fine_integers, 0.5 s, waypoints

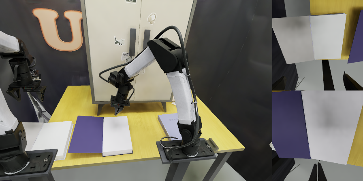R 274 -23 171, -3 26 -96, -2 -97 -26, 0. L 283 379 271, -2 3 -100, 0 -100 -3, 91. Camera -320 -17 683, 84 -15 -52, -14 -99 7
27428,-2306,17102,-28768,182,489,0,28287,37858,27149,-31133,-24,286,9090

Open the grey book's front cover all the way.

27909,-23757,15825,-29560,-590,203,0,28295,37863,27144,-31132,-20,283,9169
